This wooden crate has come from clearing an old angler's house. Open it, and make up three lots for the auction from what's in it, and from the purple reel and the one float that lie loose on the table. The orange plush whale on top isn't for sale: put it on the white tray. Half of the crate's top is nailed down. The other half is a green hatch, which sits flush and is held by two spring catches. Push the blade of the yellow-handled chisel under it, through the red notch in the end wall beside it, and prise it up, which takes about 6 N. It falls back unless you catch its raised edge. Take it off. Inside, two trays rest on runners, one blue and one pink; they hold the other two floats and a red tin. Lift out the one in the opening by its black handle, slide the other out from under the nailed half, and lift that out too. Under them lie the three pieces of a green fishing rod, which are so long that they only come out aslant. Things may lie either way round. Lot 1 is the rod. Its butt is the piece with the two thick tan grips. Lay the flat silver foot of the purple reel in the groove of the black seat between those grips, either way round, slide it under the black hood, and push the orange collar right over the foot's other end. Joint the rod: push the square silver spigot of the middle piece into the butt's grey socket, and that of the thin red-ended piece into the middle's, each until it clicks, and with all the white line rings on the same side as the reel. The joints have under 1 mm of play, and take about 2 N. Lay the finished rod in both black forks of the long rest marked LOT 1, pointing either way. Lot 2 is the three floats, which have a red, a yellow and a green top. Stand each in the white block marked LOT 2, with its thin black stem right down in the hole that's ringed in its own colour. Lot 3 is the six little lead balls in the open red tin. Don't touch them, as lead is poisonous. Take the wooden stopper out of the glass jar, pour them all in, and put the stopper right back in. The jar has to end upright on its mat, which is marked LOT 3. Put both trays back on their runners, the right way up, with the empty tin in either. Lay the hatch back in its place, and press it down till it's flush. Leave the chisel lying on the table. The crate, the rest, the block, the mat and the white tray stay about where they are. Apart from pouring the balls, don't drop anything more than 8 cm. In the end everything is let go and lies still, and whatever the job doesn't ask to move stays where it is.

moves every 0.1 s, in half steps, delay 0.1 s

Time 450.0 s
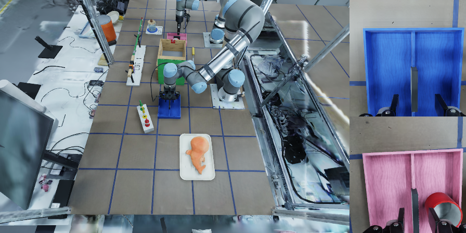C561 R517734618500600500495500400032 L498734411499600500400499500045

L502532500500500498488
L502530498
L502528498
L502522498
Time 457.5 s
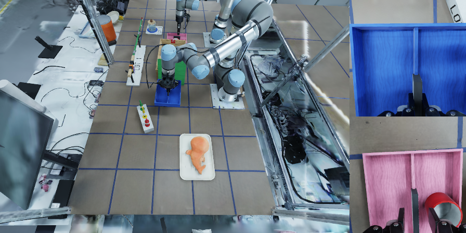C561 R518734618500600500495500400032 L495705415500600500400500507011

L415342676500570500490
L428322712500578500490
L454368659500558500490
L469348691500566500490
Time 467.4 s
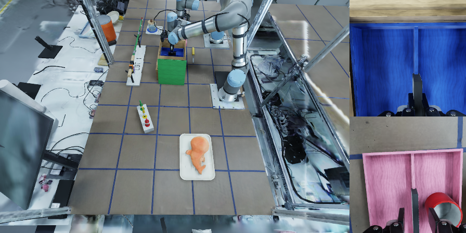C561 R517734618500600500495500400032 L501732540501600500504500600011

L499496478
L499496478
L497496480
L498496482
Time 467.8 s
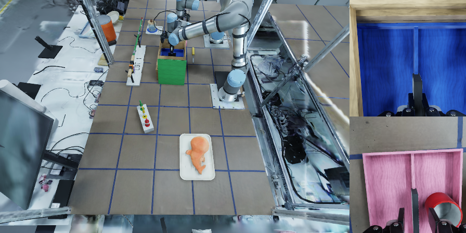C561 R517734618500600500495500400032 L501732537501600500504500600011

L498496484
L498496486
L498496488
L498496488
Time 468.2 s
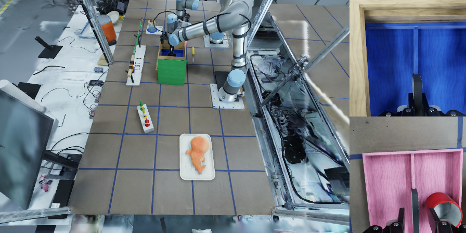C561 R517734618500600500495500400032 L501732535501600500504500600011

L500496490
L500496490
L500496490
L500496490
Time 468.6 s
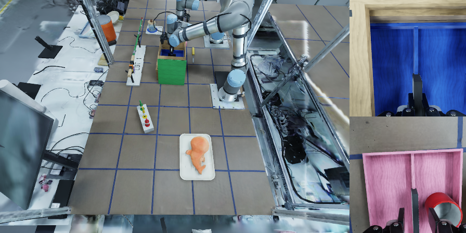C561 R517734618500600500495500400032 L501732534501600500504500600011

L498496492
L498496492
L498496492
L498496492
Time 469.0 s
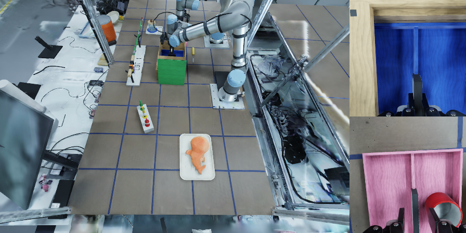C561 R517734618500600500495500400032 L501732533501600500504500600011

L498496490
L498496492
L500496494
L500496496
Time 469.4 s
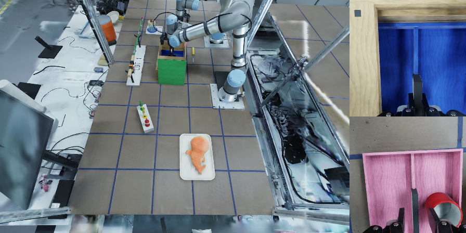C561 R517734618500600500495500400032 L501732532501600500504500600011

L500496496
L500496498
L498496498
L498496500
L498496500
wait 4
L500500500498500500514
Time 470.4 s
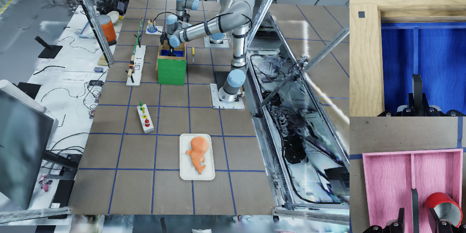C561 R517734618500600500495500400032 L501732531500600500504500600011

L500500500498500500511
L502500500498500500511
L502502500500500500511
L502502500500500500509
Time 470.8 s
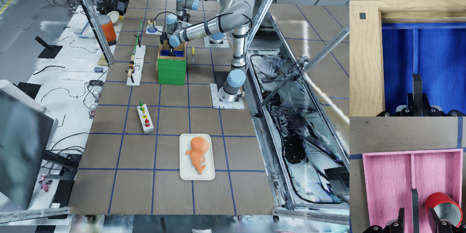C561 R517734618500600500495500400032 L501731531500600500504500600019

hold
hold
hold
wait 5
L500492500
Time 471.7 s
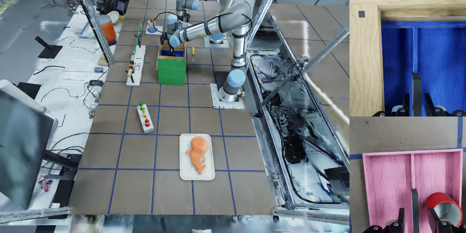C561 R517734618500600500495500400032 L501732531500600500504500600022

L500484500
L500476500
L500470500
L500466500
L500470500
L500472504
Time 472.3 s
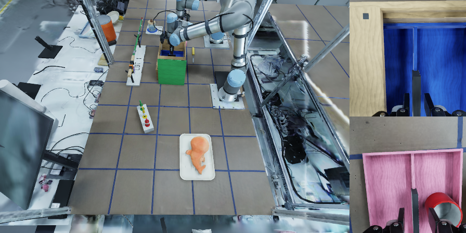C561 R517734618500600500495500400032 L501729531500600500504500600022

L500472508
L500474510
L500480518498500502500
L501486522
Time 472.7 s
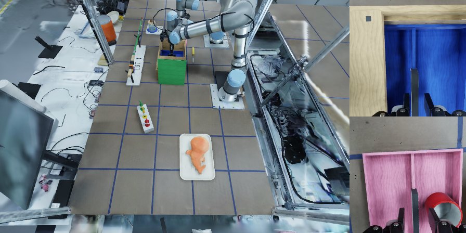C561 R517734618500600500495500400032 L501726532500600500504500600022

L501490528496500502500
L501494524
L501500526494500500500
L501502526
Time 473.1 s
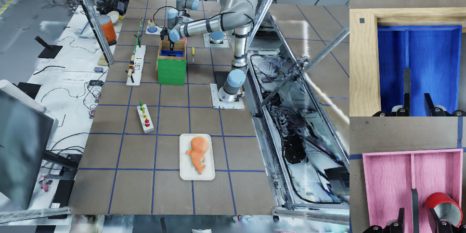C561 R517734618500600500495500400032 L501724535499600499504501600022

L501502528
L501502530494500500500
L501502532
L501504532
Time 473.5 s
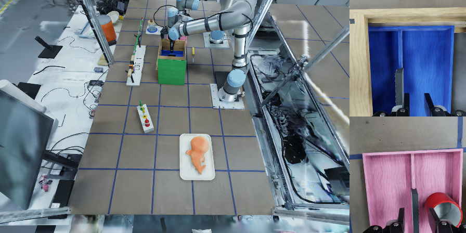C561 R517734618500600500495500400032 L501724538499600497504503600022

L501504532494500500500
L501504532
L503504532
L503502532494500500500
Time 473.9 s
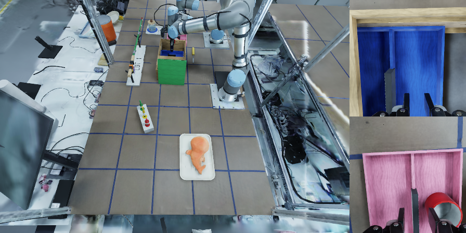C561 R517734618500600500495500400032 L501724542499600495504505600022

L503502532
L501502532
L501504532494500500500
L501504532
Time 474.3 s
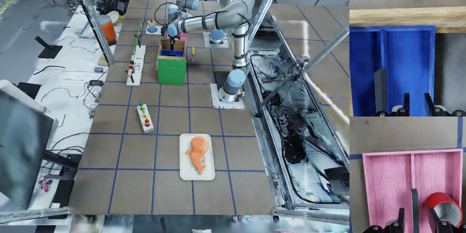C561 R517734618500600500495500400032 L502725546499600493504507600022

L501504532
L501504532494500498500
L503504532
L503502532
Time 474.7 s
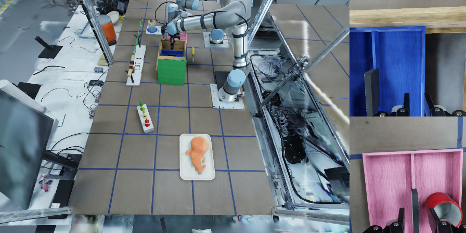C561 R517734618500600500495500400032 L502725550499600492504508600022

L503502532494500500500
L501502528
L501504528
L501508528494500500500
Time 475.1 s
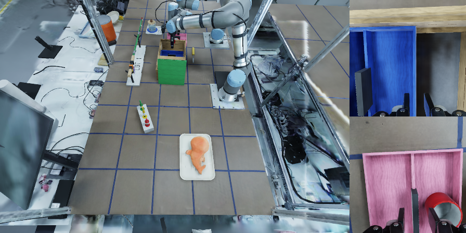C561 R517734618500600500495500400032 L502725553499599490504510599022

L501510530
L501510530494500500500
L501508526
L503514520
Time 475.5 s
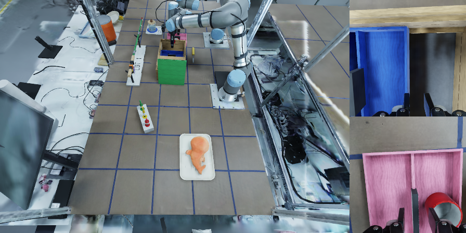C561 R517734618500600500495500400032 L502726557499599488504512599022

L502520516494500500500
L502526512
L500530512494500500500
L500524508
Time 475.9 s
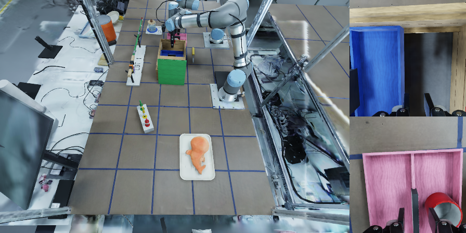C561 R518734618500600500495500400032 L502728559499599486504514599022

L500524506
L500526504496500500500
L500528502
L500528494
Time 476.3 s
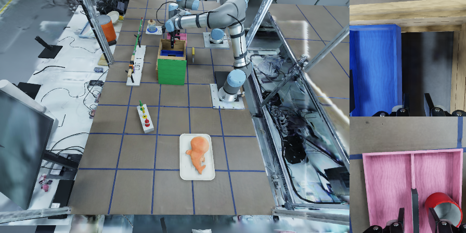C561 R518734618500600500495500400032 L502731560499599484504516599022

L500526488
L499520480
L497514474
L497508470
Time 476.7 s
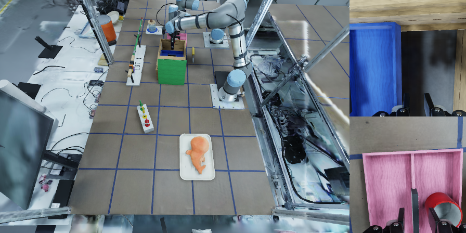C561 R518734618500600500495500400032 L502734559499599484504516599022

L497502470
L497500468
L497500468
L497498466
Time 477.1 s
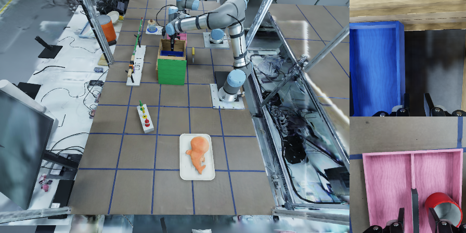C561 R518734618500600500495500400032 L502735555499599484504516599022

L497498466
L497498464
L497498464
L497498464
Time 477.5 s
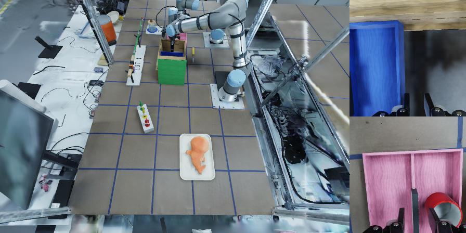C561 R518734618500600500495500400032 L502735551499599484504516599022

L497498464
L497498466
L497498466498500500500
L497500466
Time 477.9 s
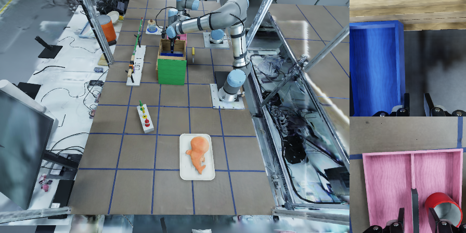C561 R518734618500600500495500400032 L502735547499599484504516599022

L497500466
L497500466
L497498468
L497498470
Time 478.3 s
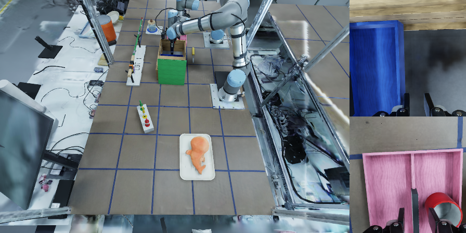C561 R518734618500600500495500400032 L502735544499599483504517598022

L497498472
L497498474
L497498476
L497498478
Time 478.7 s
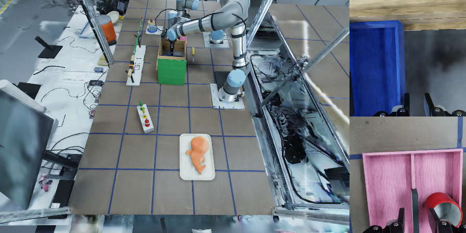C561 R518734618500600500495500400032 L501735540499599483504517598022

L497498480
L498498482
L498498484
L498500486
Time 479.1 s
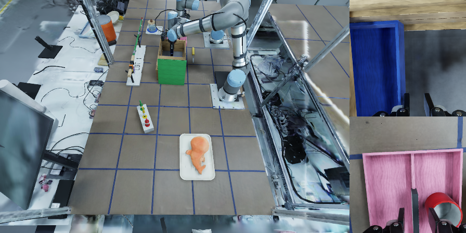C561 R518734618500600500495500400032 L501734538499599483504517598022

L498500486
L498500488
L500498488
L500498490
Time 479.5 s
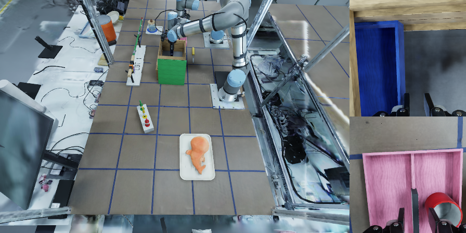C561 R518734618500600500495500400032 L501735537499599483504517598022

L500498490
L498498490
L498498490
L498498490
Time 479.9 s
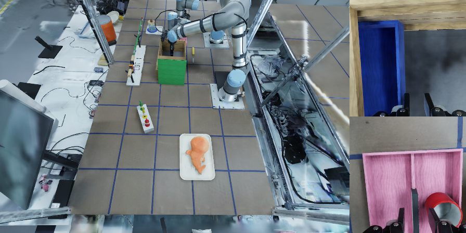C561 R518734618500600500495500400032 L501734536499599483504517598022

L498500490
L498500490
L498500490
L500498490
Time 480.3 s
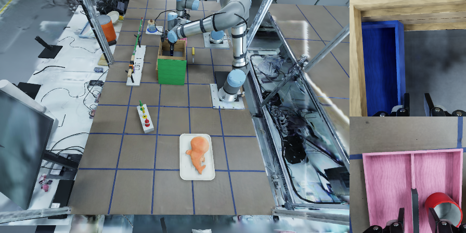C561 R518734618500600500495500400032 L501735535499599483504517598022

L500498492
L500498494
hold
hold
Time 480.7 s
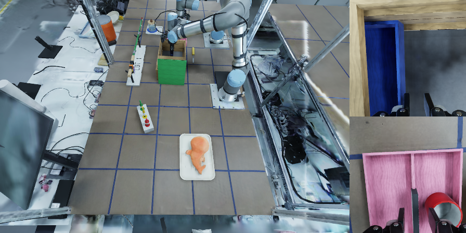C561 R518734618500600500495500400032 L501734534499599483504517598022

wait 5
L500466514504500500506
L501430528508500500506
L501390548516500500506
L504362566524500499506
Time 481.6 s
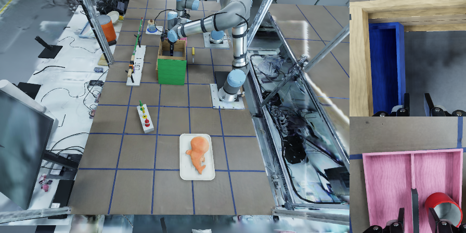C561 R517734618500600500495500400032 L501731535499599484504516599024

L506352574528500499500
L506350576530500499500
L506386560524500499500
L505424542516500500500
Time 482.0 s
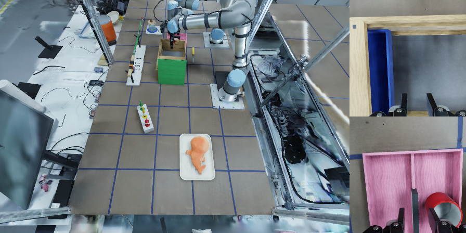C561 R517734618500600500495500400032 L501714543499600494504506600028

L505456524510500500500
L502478514
L502490508
L502494504
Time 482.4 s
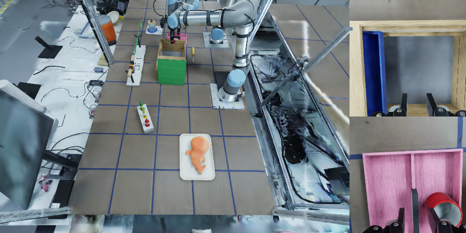C561 R517734618500600500495500400032 L501707546499600500504500600028

L502498504
hold
hold
hold
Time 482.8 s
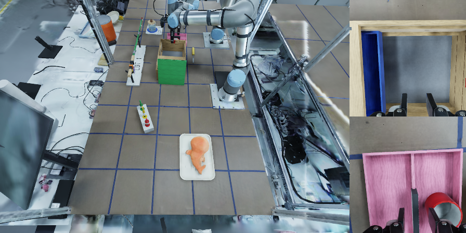C561 R517734618500600500495500400032 L502707547499600500504500600028

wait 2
L492498486
L475486451
L449470397498496500500
L423450332498492500500
L408432264498490500500
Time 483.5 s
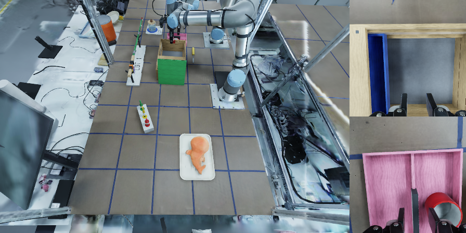C561 R517734618500600500495500400032 L499705542499600500504500600028

L427442300500492500500
L429432256500490500500
L442422215500488500500
L458438265500490500500
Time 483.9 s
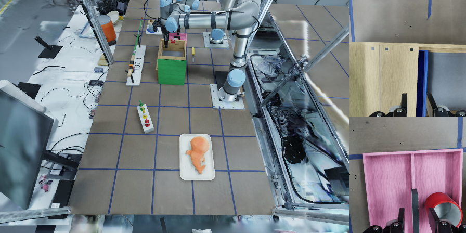C561 R517734618500600500495500400032 L489697516499600500500500600028

L475428227500486500500
L489448296500490500500
L506438258500488500500
L529432227500486500500
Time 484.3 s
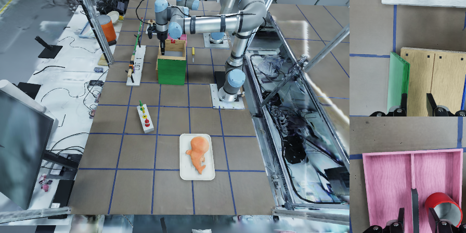C561 R517734618500600500495500400032 L484689485499600500495500600028

L528444275500490498500
L552442259500488498500
L570442260500488500500
L561456312500490500500
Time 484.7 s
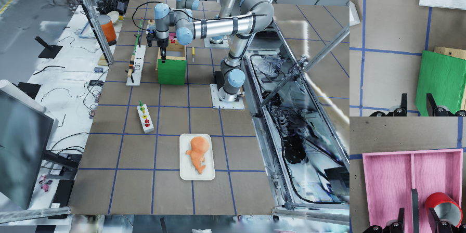C561 R517734618500600500495500400032 L487682456499600500490500599028

L575456316500490500500
L580460334500490500500
L580464352500490500500
L567472382500492500500
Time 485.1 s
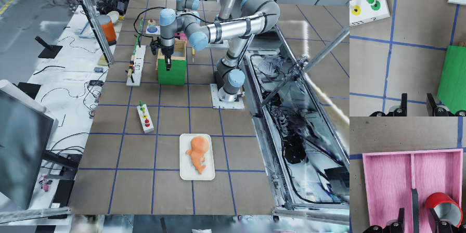C561 R517734618500600500495500400032 L496676433499600499485500599028

L548482423
L529490455
L515496476
L508500488
